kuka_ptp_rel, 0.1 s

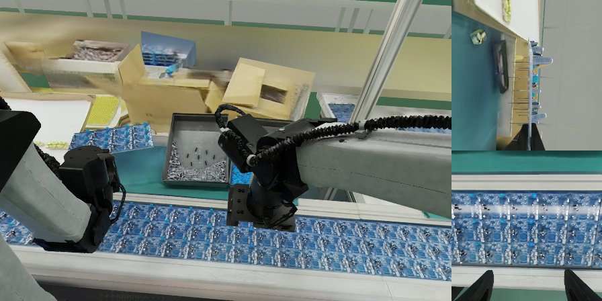R joints 41 86 58 -50 8 40, 241 -51 85, 26 4 -97, 1 -100 -4, 69. L joints 2 94 16 68 -21 -94, 371 305 106, 90 39 -18, 17 6 98, 3. Camera -65 0 527, 75 3 -66, 7 -100 4

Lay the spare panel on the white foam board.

R: GRIP(69.8)
L: PTP_REL {A1 -0.01, A2 0.01, A3 -0.03, A4 0.12, A5 0.04, A6 0.01}
L: GRIP(0.0)
